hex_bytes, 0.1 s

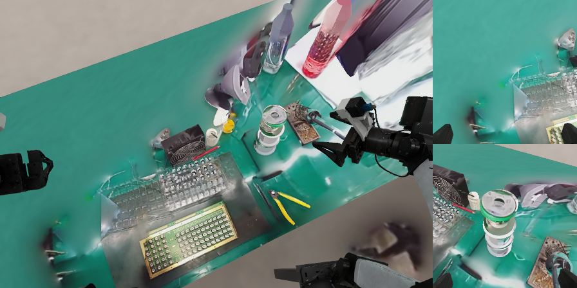R 265 585 305, -71 50 50, 56 -2 83, 93. L -372 497 177, -6 88 48, 99 -1 14, 94. Camera 817, 0 91 42, 100 0 0

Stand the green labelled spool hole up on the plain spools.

80080080080380280900E800800800800800800000
